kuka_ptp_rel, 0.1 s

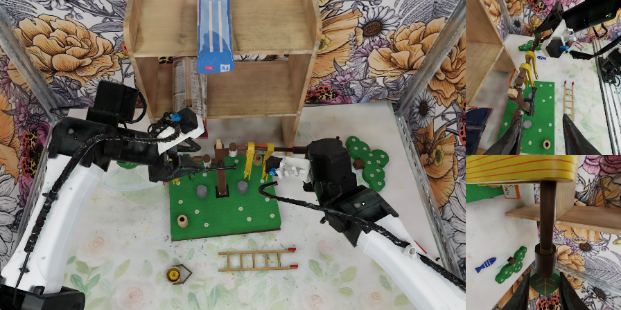R joints 26 82 71 -24 24 -74, 409 -184 264, 86 -4 -51, 51 -3 86, 33. L joints -15 104 118 -73 49 50, 354 75 335, 14 -82 -56, -99 -17 0, 45. Camera -8 14 926, 53 -2 -85, -2 -100 1

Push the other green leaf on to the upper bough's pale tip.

R: PTP_REL {A1 0.05, A2 0.10, A3 0.19, A4 -0.24, A5 0.07, A6 0.21}
R: GRIP(28.7)
L: GRIP(45.7)
